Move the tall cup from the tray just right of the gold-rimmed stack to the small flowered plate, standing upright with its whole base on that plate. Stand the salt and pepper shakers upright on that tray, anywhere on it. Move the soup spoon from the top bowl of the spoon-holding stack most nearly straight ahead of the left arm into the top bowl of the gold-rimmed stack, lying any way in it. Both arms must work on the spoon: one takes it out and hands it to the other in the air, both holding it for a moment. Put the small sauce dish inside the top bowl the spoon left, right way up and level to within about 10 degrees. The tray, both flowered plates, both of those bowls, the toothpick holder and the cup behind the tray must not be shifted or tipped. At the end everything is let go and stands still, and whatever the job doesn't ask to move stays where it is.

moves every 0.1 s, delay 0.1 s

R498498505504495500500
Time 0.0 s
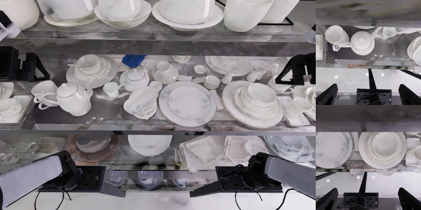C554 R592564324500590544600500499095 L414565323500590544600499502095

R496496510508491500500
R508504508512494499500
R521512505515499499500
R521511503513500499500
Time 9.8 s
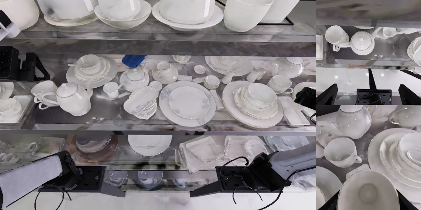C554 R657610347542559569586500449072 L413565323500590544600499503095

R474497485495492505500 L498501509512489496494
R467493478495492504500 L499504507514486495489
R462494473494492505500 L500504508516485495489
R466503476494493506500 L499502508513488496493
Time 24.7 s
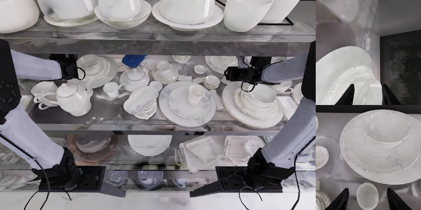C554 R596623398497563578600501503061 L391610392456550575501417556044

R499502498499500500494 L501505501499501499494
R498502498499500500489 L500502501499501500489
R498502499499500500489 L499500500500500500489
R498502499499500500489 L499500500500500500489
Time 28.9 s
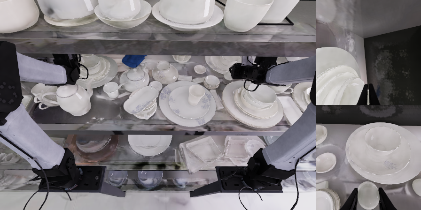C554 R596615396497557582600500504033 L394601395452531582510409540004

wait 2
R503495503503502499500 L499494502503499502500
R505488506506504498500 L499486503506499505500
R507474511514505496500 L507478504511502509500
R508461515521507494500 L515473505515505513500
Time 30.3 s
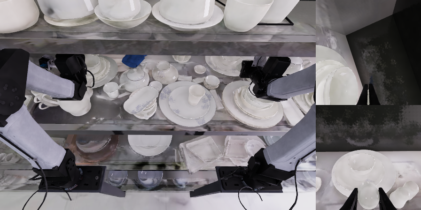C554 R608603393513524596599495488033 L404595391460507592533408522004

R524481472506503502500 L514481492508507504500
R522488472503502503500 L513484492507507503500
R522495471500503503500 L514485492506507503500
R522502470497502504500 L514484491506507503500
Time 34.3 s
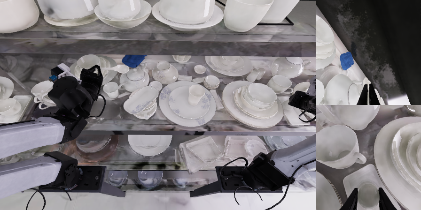C554 R658622354537565567588500452033 L441586361505500600545411498004

L502503500
L502502500
L502502500
L502501500
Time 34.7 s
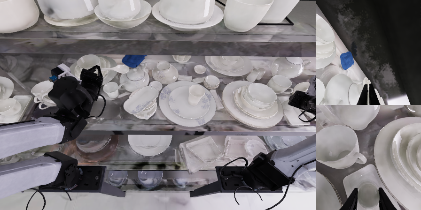C554 R658622354537565567588499452033 L441587361505500600544410498004

hold
hold
hold
hold
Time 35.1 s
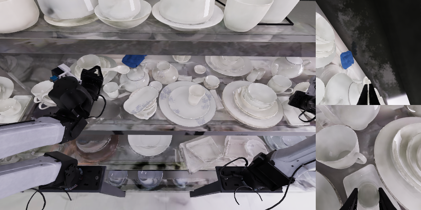C554 R658622354537565567588499452033 L442587361505501600544410498004

R500500500500500500532
R500500500500500500532
R500501500500500500520
R499501500
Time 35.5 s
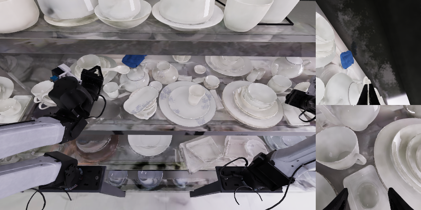C554 R658622355538564567588499452064 L442587361506501600544410498004

R499502500
R499502499
R496503496499500502500 L501503499499500500500
R492504494498499503500 L502507499497501501500
R485495487497497504500 L506509495495503501500
R478484481498495505500 L510510491494504501500
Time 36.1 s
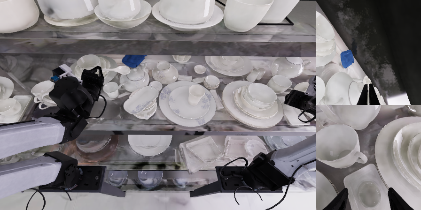C554 R657623354537565566588499452064 L442588361506502600544410499004

R471473478500491503500 L514506487494506501500
R466467478502487502500 L515505487495506501500
R466474478501486503500 L512506488495505501500
R461480478500485504500 L511507489495505501500
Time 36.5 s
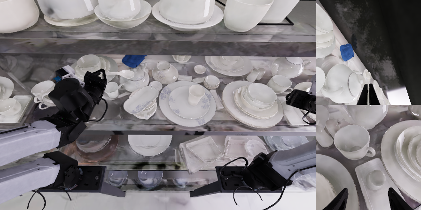C554 R650615349532565569591499459064 L447588357513506599545410499004

R457484477500484505500 L511506489495505501500
R454483476501483505500 L511504489495505501500
R464488481501487505500 L508504492496503501500
R462488482501487504500 L508503492496503501500
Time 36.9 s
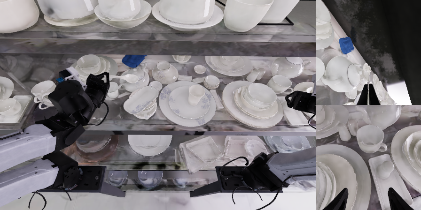C554 R640608343522564573596499471064 L451589354519509598545411500004

R458489482501486504500 L509501492497503501500
R453486479501484504500 L511498491498504500500
R451484480502484504494 L511495491498504500500
R448487481502483504494 L510495492498504500500
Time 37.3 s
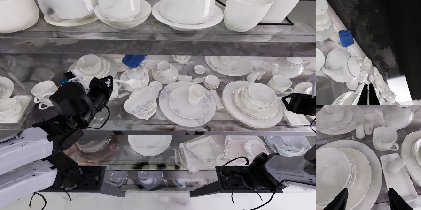C554 R629602338512563577599499485062 L456590350526514596546411500004

R446490481501483505495 L510493492498504500500
R445492481501483506490 L511491492499503500500
R444492483501483506494 L512489492499504499500
R444494484501484506495 L511488493500503499500
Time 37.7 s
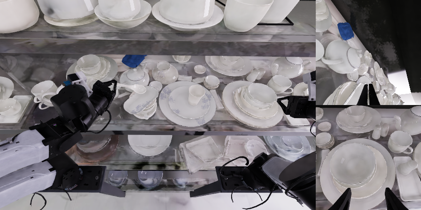C554 R618599334503562579600498498052 L460592347532517593548412500004

R443494485500484506490 L509487494500502499500
R441495486500484507494 L510487494500503499500
R446496487500486507495 L509486495500502499500
R446497488499487508493 L508486495500502499500
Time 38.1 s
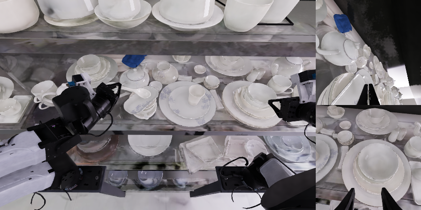C554 R603596331492561579599497512043 L464592343537520591548412499004

R446497488499487507494 L510486494500502499500
R453497490498489507500 L508487495500502499500
R455498490498492506500 L508486494500502499500
R457497492497493505500 L508486494500502499500
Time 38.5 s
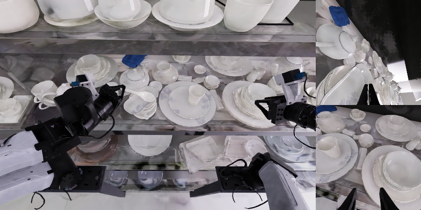C554 R588593329479559578596496528037 L468591340542522588549413498003

R466500493497496505500 L507486495
R469497494498497504500 L507486496500501498500
R469496496500497503500 L507486496500501498500
R470494498501496501500 L506485497
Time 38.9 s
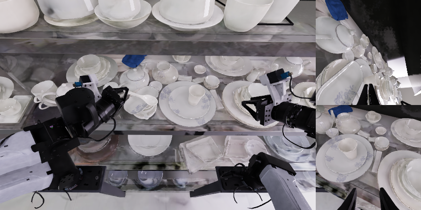C554 R572592327467558574591498542037 L472591337547525585550413498003

R470492499503495502500 L506485497501501498500
R471491501503496502500 L506486497501501499500
R470490500504494502500 L506486497501501499500
R468489499504493503500 L507485496501501499500
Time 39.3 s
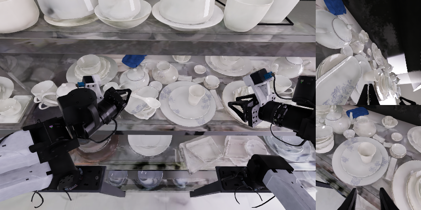C554 R561591326457557570584498554037 L475591335550526583550413497003

R468489499504493504500 L506485497500501498500
R466489498504491504500 L506486498500501498500
R464490498503491504500 L506486498500501499500
R464490498502490504500 L508487496500502499500
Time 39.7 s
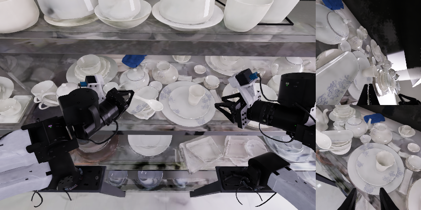C554 R548588323445554564575498566037 L477590333552527581550414496003

R469491499502492504500 L507487497
R468489499503492504500 L507488497500501499500
R464487497503490504500 L508488497500501499500
R472487498503492504500 L506487498
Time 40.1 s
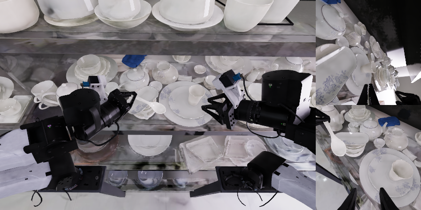C554 R536589321436554555564499577037 L480590331556528578550414495003

R472485499503493504500 L506487498501500498500
R470480499504492506500 L505487498501500499500
R464479497504490506500 L506487498500501499500
R463478498504490506500 L507486498500501499500
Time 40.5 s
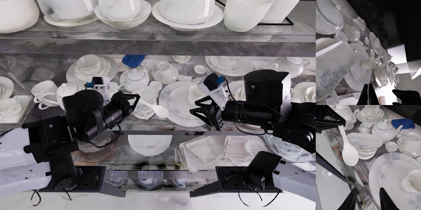C554 R525590318429555544553499585037 L483590329558531575552415495003

R466477498504491506500 L507487498500501499500
R468476499504491507500 L508488497500501499500
R471477499503492507500 L507488497500501499500
R473477499503492507500 L506488498501501498500
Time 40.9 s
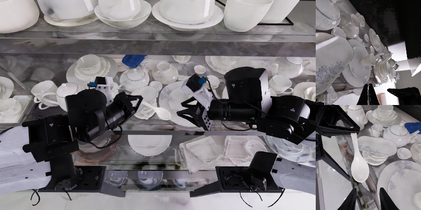C554 R516590317426556537545500589037 L485590327560532573552415494003

R479477498503494507500 L504487501
R481478498503494506500 L504487501
R483479498503494506500 L504487501501500498500
R484480498503494505500 L504486501
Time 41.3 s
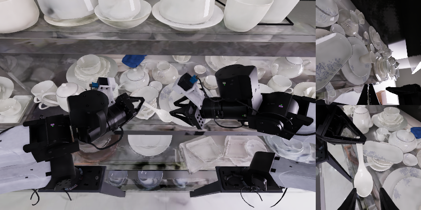C554 R510589317423555533540500592037 L487590325562533571553415494003

R486481498502495505500 L503485502
R486481497502495505500 L504486501501500498500
R486481498502495505500 L504487500
R486483498502495505500 L504487501
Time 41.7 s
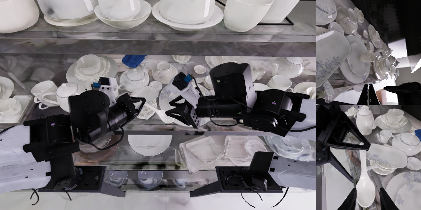C554 R507589317422555531537501593037 L488590325563534570553415493003

R487484499502496504500 L504487500
R490483499502497504500 L503487502
R492482499503497505500 L501486503
R495482500503498505500 L500486504501498498500
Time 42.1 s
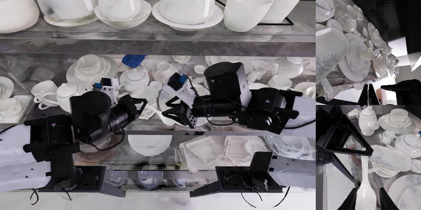C554 R505589316421555528535501594037 L489590324564534569553416493003

R495483499503498505500 L500486505502498498500
R496484499502498504500 L500486504502498498500
R496484499502498504500 L500487504502498498500
R497486500502498504500 L499489504502498498500
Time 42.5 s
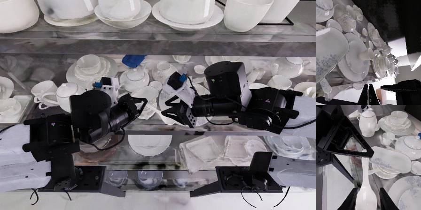C554 R504588316421554528534500594037 L489589324564534569553415493003

R498490499501499503500 L499493503
R500494499 L499498502
R500496500
R500498500
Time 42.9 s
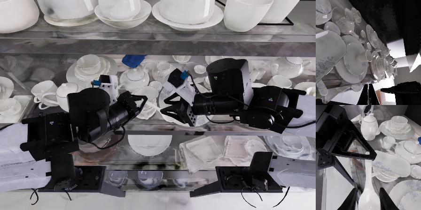C554 R503585316419551528533500595037 L489587325563532570552415492003

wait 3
R496497504501500502500
R491494507503501504500
R486500508502500503500
R484508508
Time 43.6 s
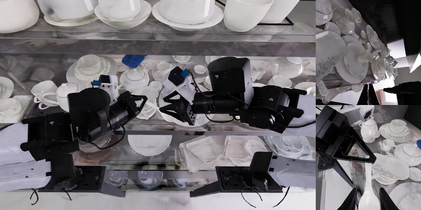C554 R502583317417548529532499595037 L489587325563532571552415493003

R485513506499499499500
R487512504
R490510504
R492506502499500499500
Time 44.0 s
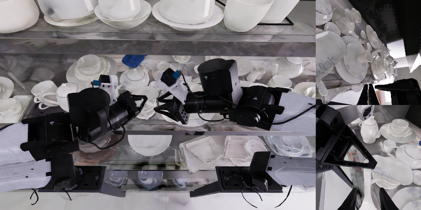C554 R498587318417549528531499595037 L489587325563532571552415492003

R494507502
R494509502
R494511502498500498500
R494512503498500497500
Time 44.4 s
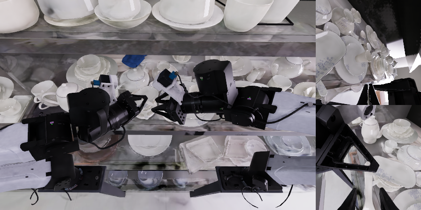C554 R496588319417549527531500595037 L489587325563532571552415492003

R496511502498501497500
R497507501
R498504501
R499503502
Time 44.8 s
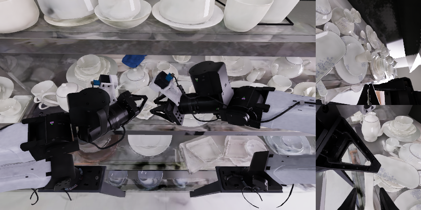C554 R495590319418551526530500595037 L489587325563532571552415492003

R499503502
R499503502500501499494
R499504502500501499494
R500503502500501499489
R500502502500501500489
